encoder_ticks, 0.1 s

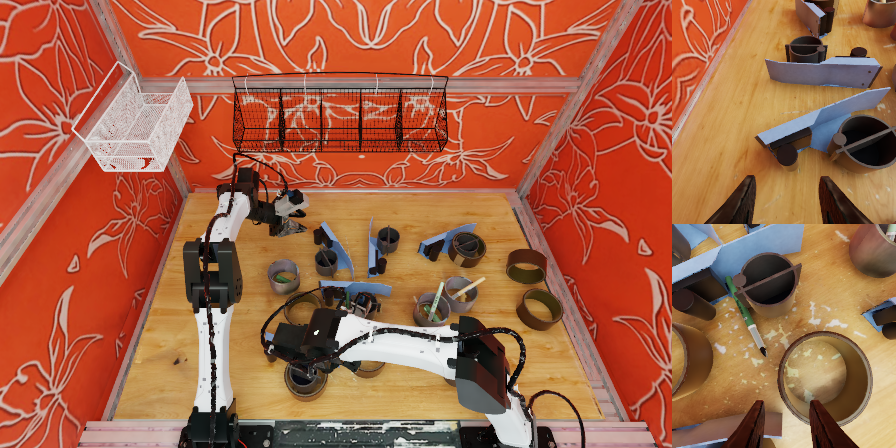R joints 74 121 104 -80 32 106, 189 37 103, 47 -25 -84, -49 -87 -1, 33. L joints -1 142 128 -59 55 78, 529 164 114, 17 -82 -54, -98 -12 -13, 46. Camera -126 68 894, 64 0 -77, 0 -100 0
2888,3428,3228,1135,2409,3250,33,2039,3661,3502,1379,2674,2935,46

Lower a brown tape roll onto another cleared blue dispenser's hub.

2899,3455,3249,1114,2433,3281,32,2045,3742,3592,1274,2696,2965,46
